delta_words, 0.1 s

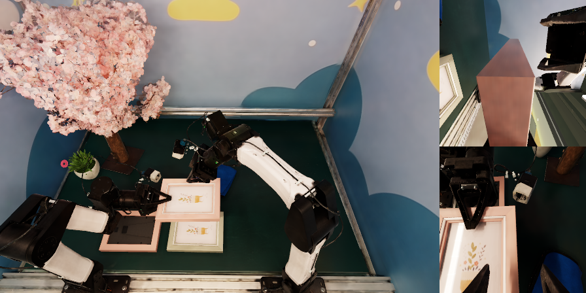R -86 641 421, -67 75 0, 5 5 100, 56. L -163 693 351, 100 0 -1, 0 -100 2, 18. Camera 868, 0 77 64, 100 0 0

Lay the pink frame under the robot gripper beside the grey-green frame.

R right 2 down 12 near 6 tipnear 1 ccw 2 tipright 2 close 1 L right 0 close 18
